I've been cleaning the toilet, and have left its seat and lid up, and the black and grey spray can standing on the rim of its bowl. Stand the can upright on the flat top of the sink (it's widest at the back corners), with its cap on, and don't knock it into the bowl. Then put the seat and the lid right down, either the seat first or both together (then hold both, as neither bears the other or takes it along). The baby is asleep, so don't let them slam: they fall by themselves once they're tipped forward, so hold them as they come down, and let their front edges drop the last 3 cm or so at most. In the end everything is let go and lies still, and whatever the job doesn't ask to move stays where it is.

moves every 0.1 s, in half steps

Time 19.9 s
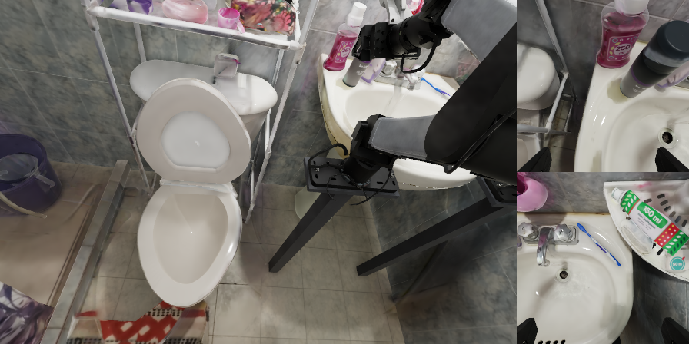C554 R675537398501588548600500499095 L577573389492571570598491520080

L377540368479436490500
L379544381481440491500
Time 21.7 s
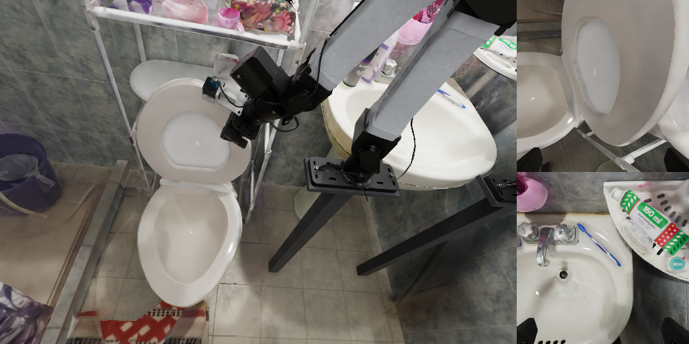C554 R675537398501588548600500499095 L502616365454576545529465589093

L456464508511492518500
L471474505508496512500
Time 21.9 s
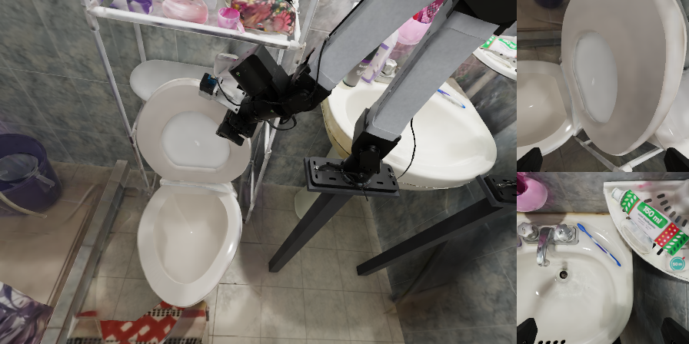C554 R675537398501588548600500499095 L500614365451574546529464589093

L477480504505496509500
L479484502505498507500
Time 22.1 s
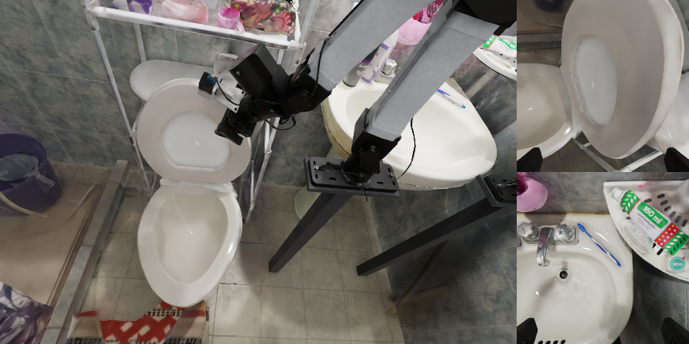C554 R675537398501588548600500499095 L499613366450573546529464589093

L483486503503498507500
L487490502
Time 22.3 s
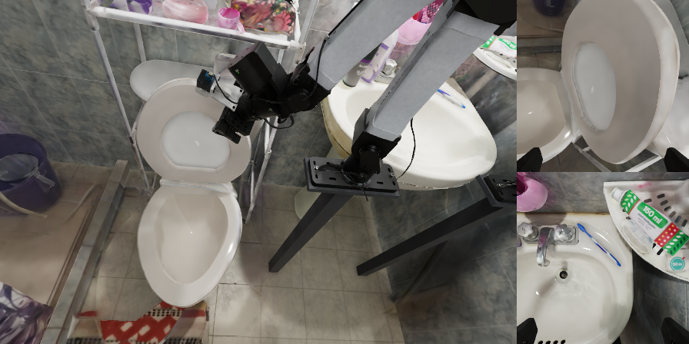C554 R675537398501588548600500499095 L497612366448572546529464589093

L496496501
hold
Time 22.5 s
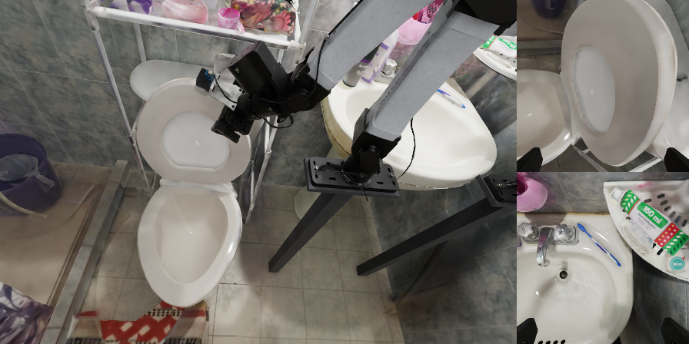C554 R675537398501588548600500499095 L497612366447571547529464588093

hold
hold
L496504524
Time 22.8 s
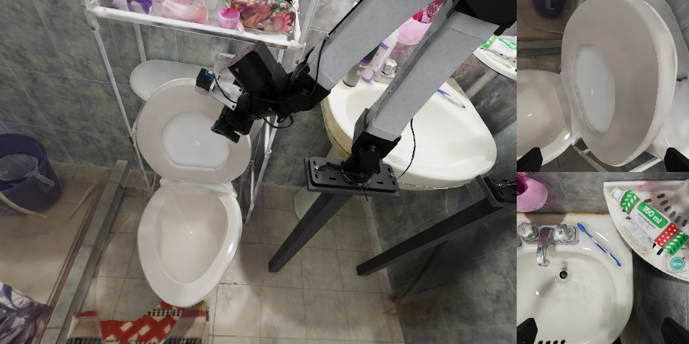C554 R675537398501588548600500499095 L497612366447571547529464588093

L494506548
L486512581
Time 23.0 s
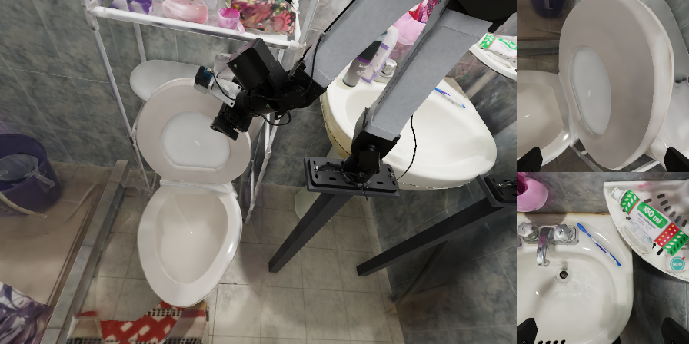C554 R675537398501588548600500499095 L496612370448571547530464588093

L480516600
L468528588
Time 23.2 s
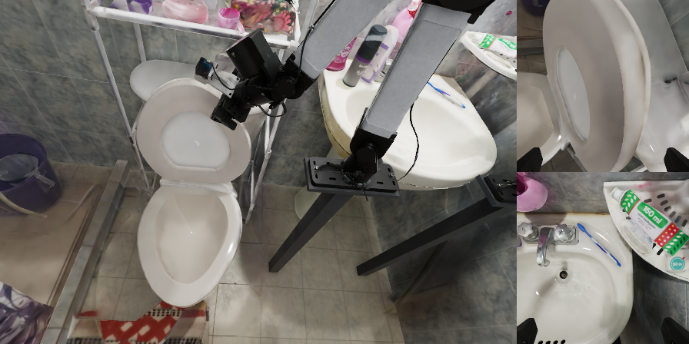C554 R675537398501588548600500499095 L495614380450572549532464587093

L458538566500490502500
L458542539500490502489
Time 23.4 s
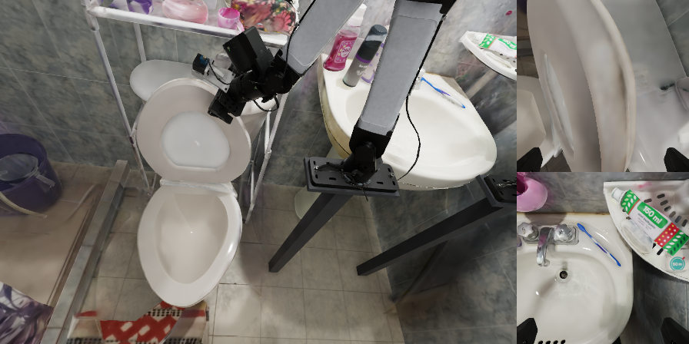C554 R675537398501588548600500499095 L492618385450572548531464588091

L461540528500492502489
L469528513502494502475
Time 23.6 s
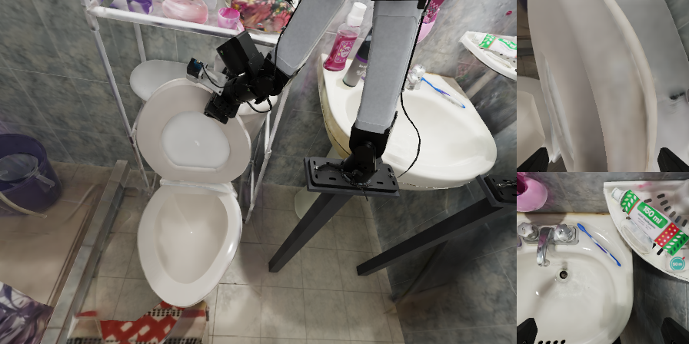C554 R675537398501588548600500499095 L489621387449572547529464588079

L477520504503494505480
L489512482506494503484
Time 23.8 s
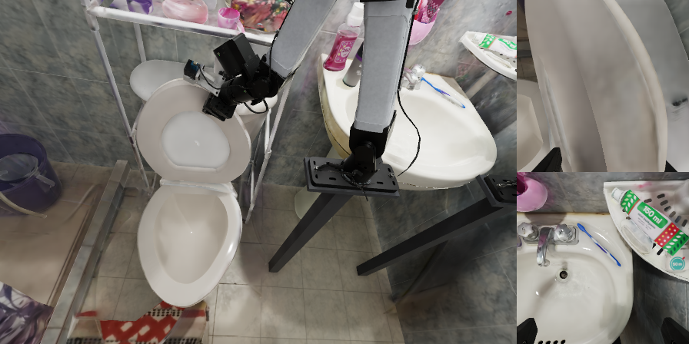C554 R675537398501588548600500499095 L487622388448571547529463588063

L496510465506492501494
L501512439506490499495
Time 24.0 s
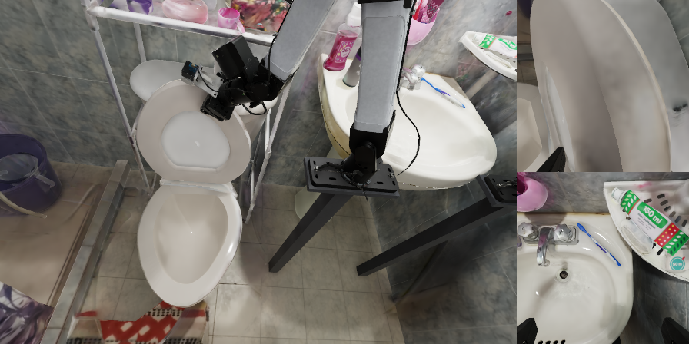C554 R675537398501588548600500499095 L486622385446569548527461588058

L508518422507490497500
L511524404509488497500
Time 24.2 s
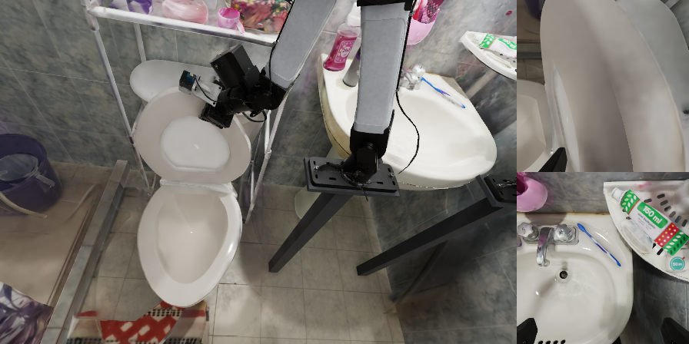C554 R675537398501588548600500499095 L485623378444569546522459589057

L512524399511490498500
L513530395514492499493
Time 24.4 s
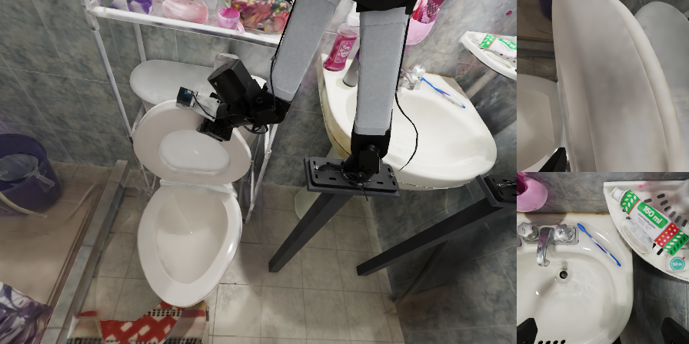C554 R675537398501588548600500499095 L485625368441568543515457589055

L515536395517494497493
L517544395519496497493
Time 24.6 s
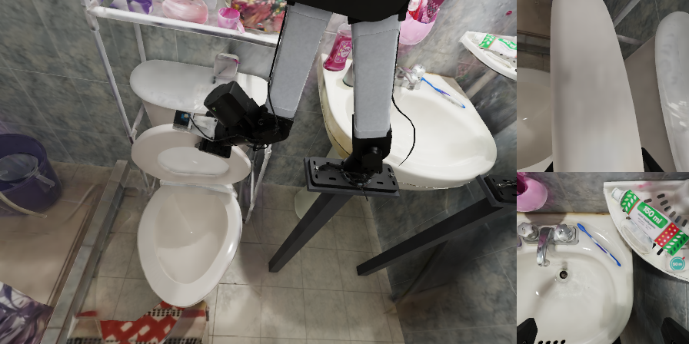C554 R675537398501588548600500499095 L484629356440569541507454588049

L516546399521498498500
L516550411524502500500
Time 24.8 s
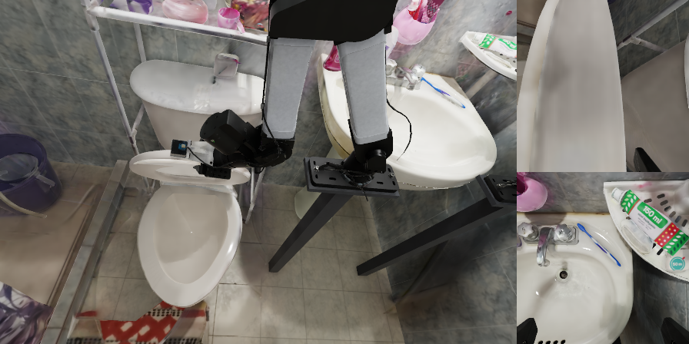C554 R675537398501588548600500499095 L485635344438569538498451587047

L516550422526504501500
L512554431526508501500
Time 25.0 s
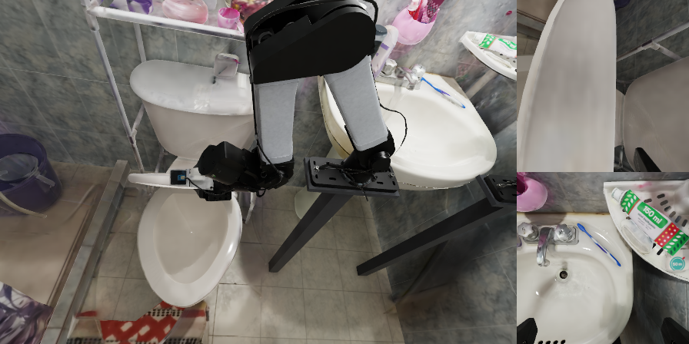C554 R675537398501588548600500499095 L485641333438569537492447584047

L510558435526508501500
L509566439527508499500
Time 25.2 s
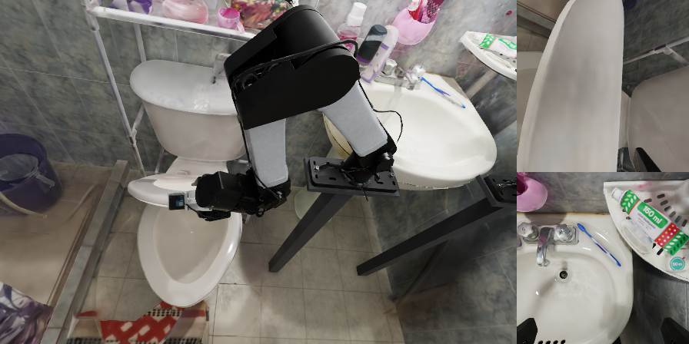C554 R675537398501588548600500499095 L485647325438568538488443581047

L510574441525508496500
L509582447525508496500
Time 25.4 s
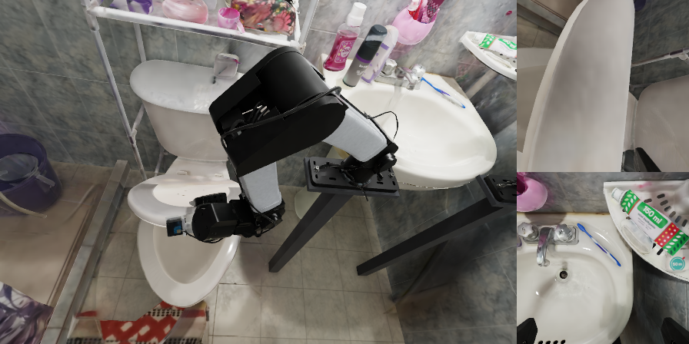C554 R675537398501588548600500499095 L485655317438568538483440578047

L510586453525506494500
L511592461526506492508
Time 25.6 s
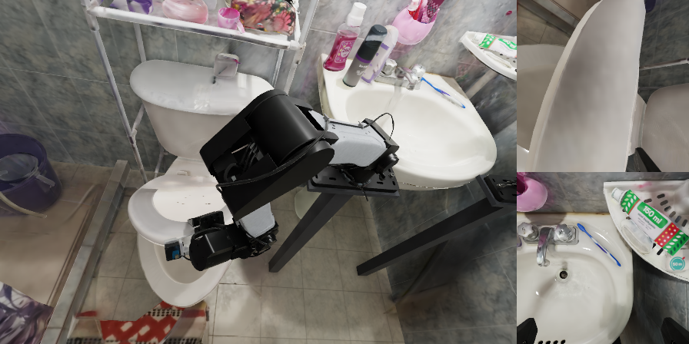C554 R675537398501588548600500499095 L485664309439569538478438576048

L512596466526504490508
L513600474527504486512
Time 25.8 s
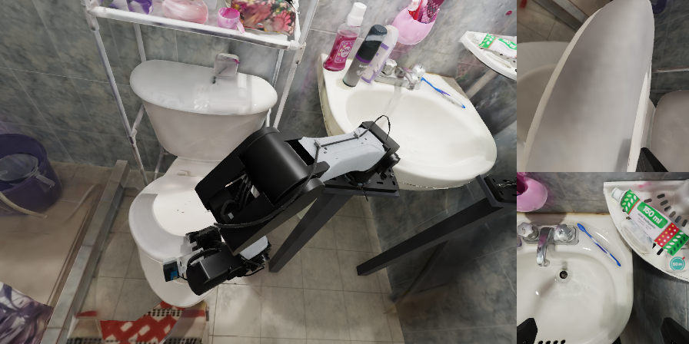C554 R675537398501588548600500499095 L485674303440570539473437573056

L513604482527504485508
L513604494527504485512
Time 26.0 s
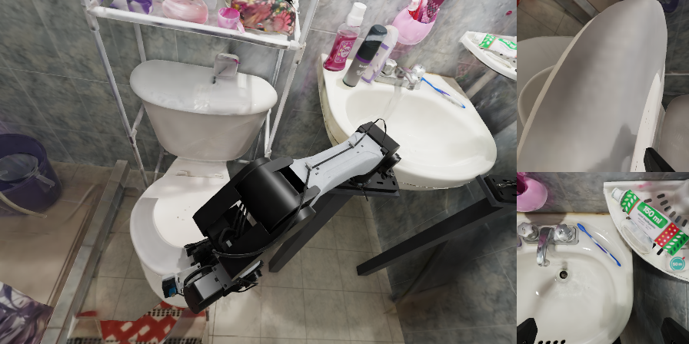C554 R675537398501588548600500499095 L484684298443572539469436570064

L514604502527504483508
L514594511527504485511
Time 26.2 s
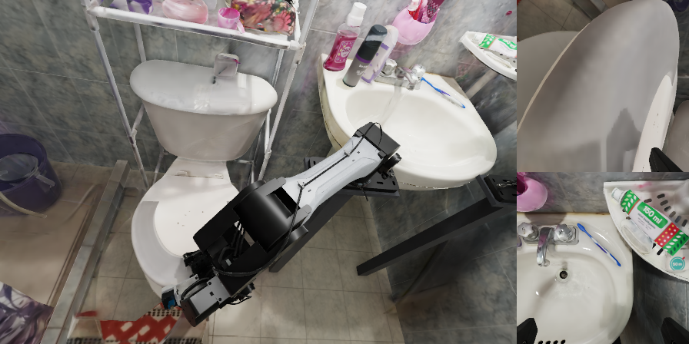C554 R675537398501588548600500499095 L484694295445573541465436568071

L515586517527504485507
L516574525525504484509
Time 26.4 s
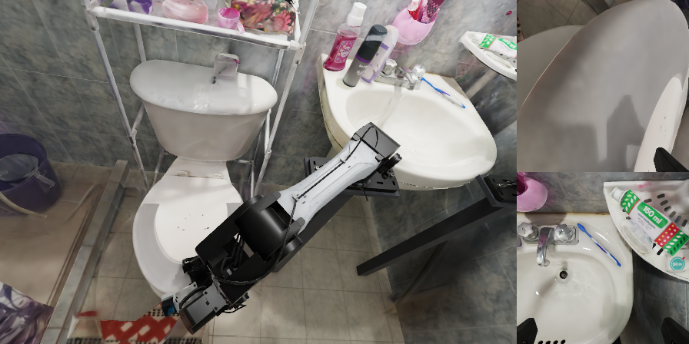C554 R675537398501588548600500499095 L484703293447574542462435566078

L515566529525504484506
L515558531525504484508
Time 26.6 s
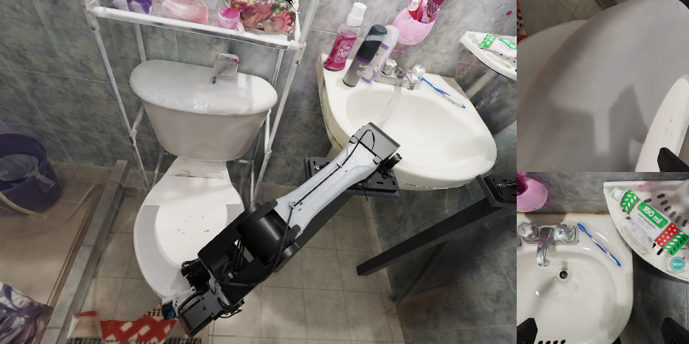C554 R675537398501588548600500499095 L484709292449574543460435564084

L514554533523504484505
L516528533522504488500
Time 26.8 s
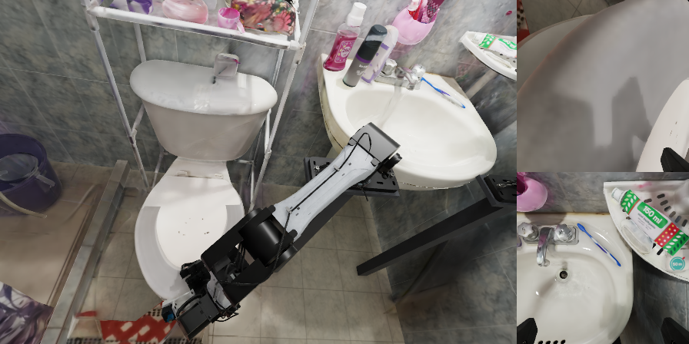C554 R675537398501588548600500499095 L484714292451575545458435563088

L516506535520504491500
L516492535518504493500
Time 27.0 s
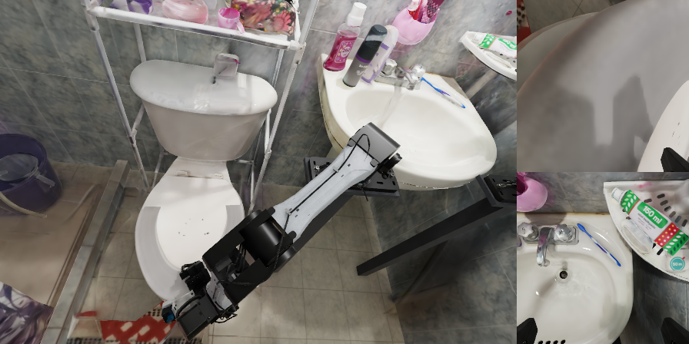C554 R675537398501588548600500499095 L484715292452575545457435563088

L514490535517504495500
L514490535517504495500
L514490535517504495500
L514490533517504495500
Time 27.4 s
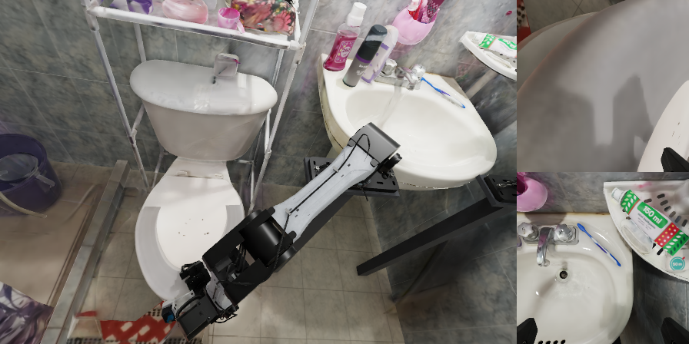C554 R675537398501588548600500499095 L484715292452575545457435563088

L514490533517504495500
L523492520517502495500
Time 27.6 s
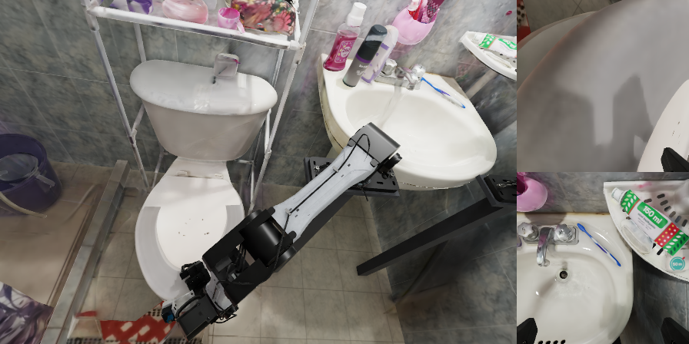C554 R675537398501588548600500499095 L484715292452575545458435563088

L533494508515502497500
L541496495515502497500
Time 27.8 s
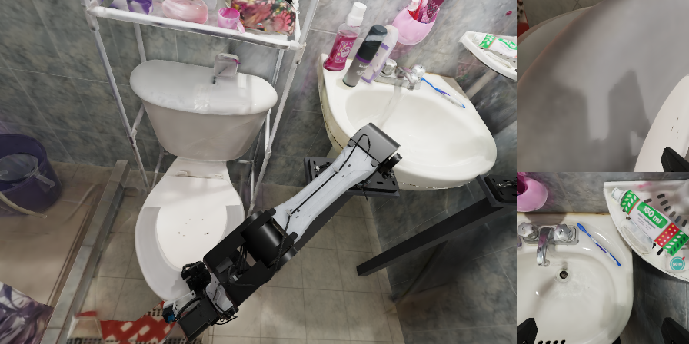C554 R675537398501588548600500499095 L485715292453575547458434562088

L545498486513502498500
L545502475511502498500
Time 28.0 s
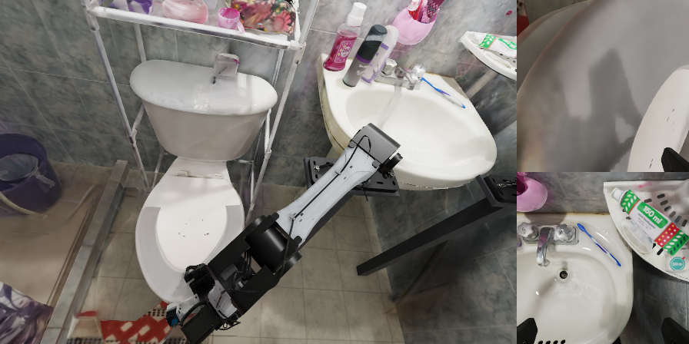C554 R675537398501588548600500499095 L488714290454574550457433560088

L546506468506502501500
L547508466
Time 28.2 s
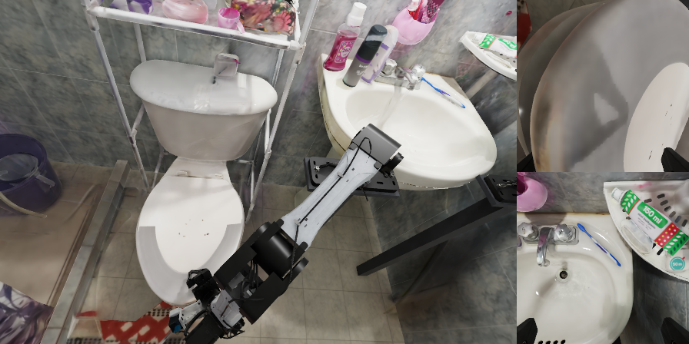C554 R675537398501588548600500499095 L490714287453572551457431558088

L549508464
L546480468
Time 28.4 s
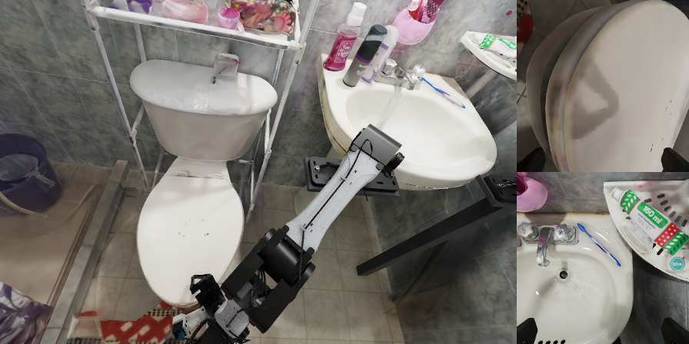C554 R675537398501588548600500499095 L493713284452571552458430557088

L548458470
L549422466497504495505
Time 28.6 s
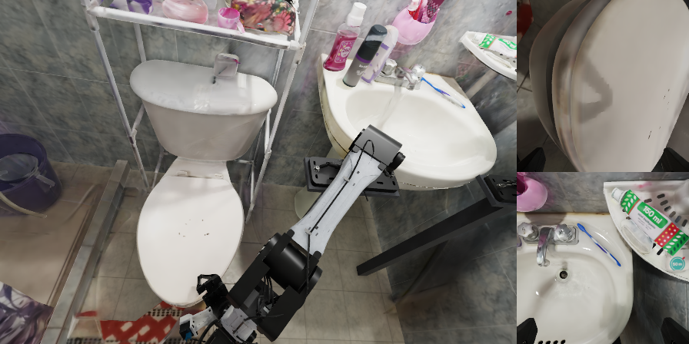C554 R675537398501588548600500499095 L498710286454570555456428554089

L532388443490504500505
L515388426483504503505
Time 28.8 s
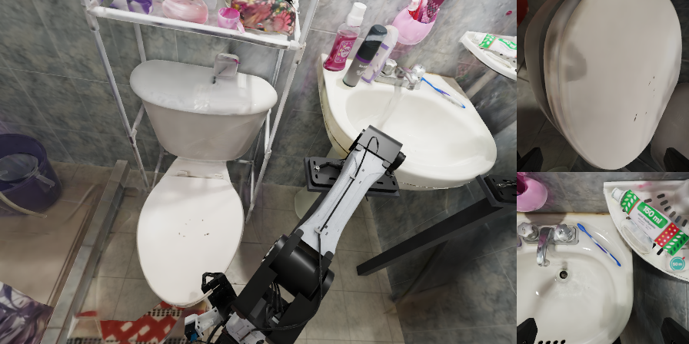C554 R675537398501588548600500499095 L501700283454569556456428553092

L513404429483504503500
L514452454486504500500
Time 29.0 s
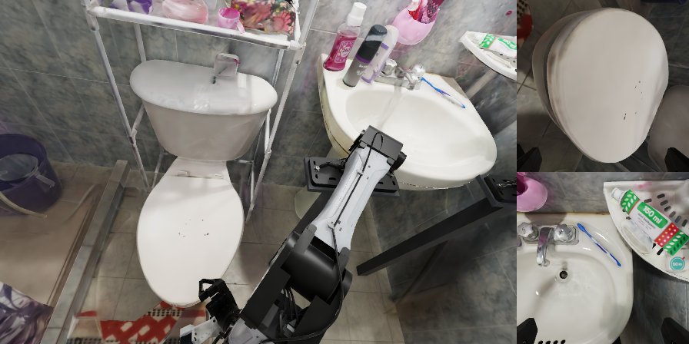C554 R675537398501588548600500499095 L499692277451569553458428556094

L521488483491504494500
L523510496493504493500
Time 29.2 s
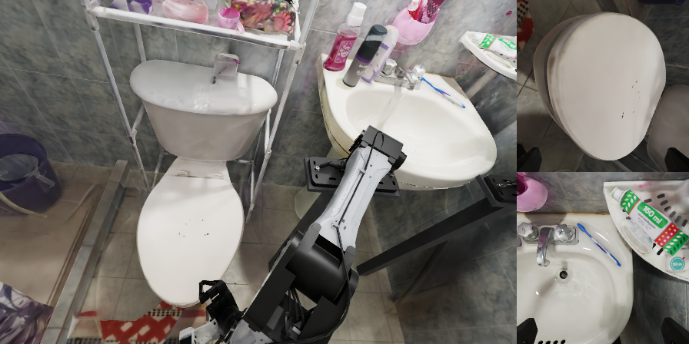C554 R675537398501588548600500499095 L500690277451569553459428556094

L521512496493504493500
L516512489491504494500
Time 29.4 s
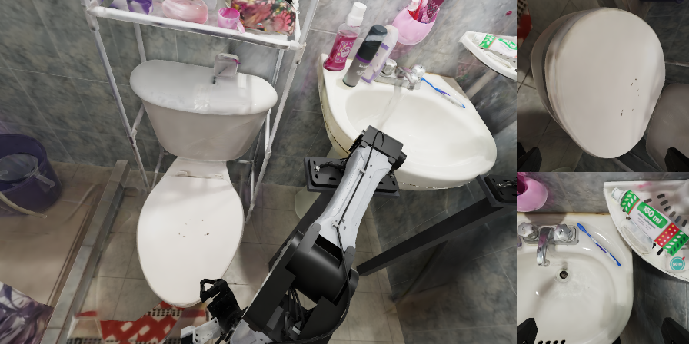C554 R675537398501588548600500499095 L500690277452569554459428556094

L517512487491502494500
L515512486491502494500
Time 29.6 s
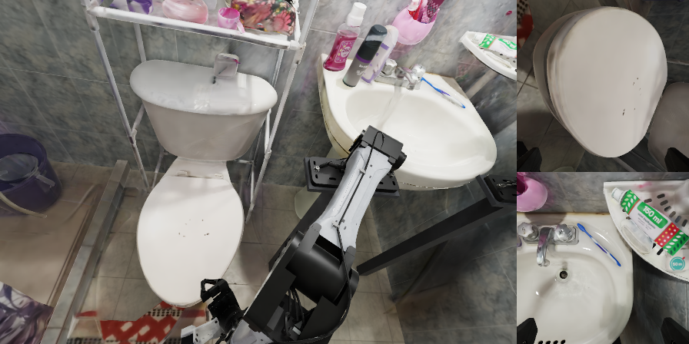C554 R675537398501588548600500499095 L501690277453570554459429557094

L512510490493502495500
L507506493494502497500
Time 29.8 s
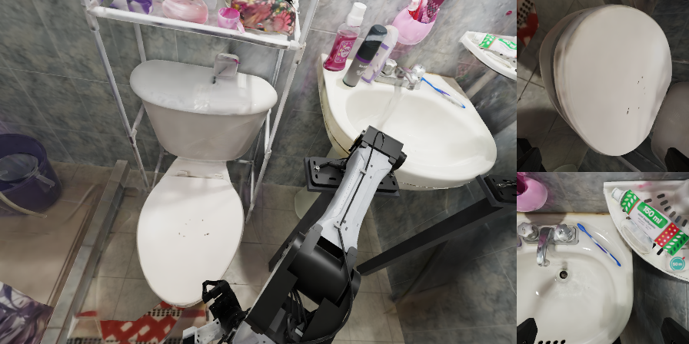C554 R675537398501588548600500499095 L502691276454571553458430558094

L503504496
hold
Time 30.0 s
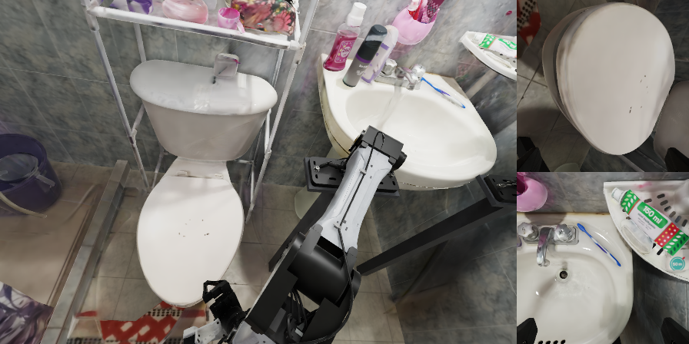C554 R675537398501588548600500499095 L502691276455572552458431559094

L499500496
L496500497
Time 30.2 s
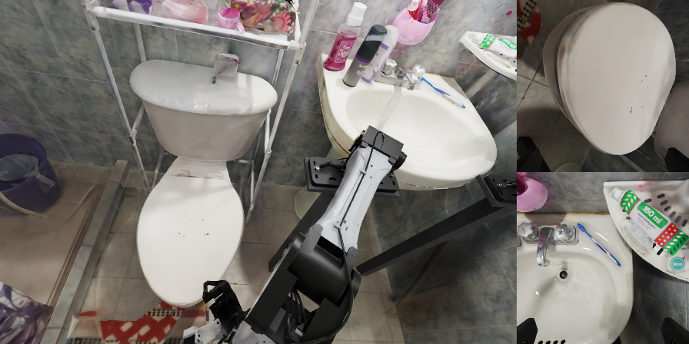C554 R675537398501588548600500499095 L502692276455572552458431559094

hold
hold
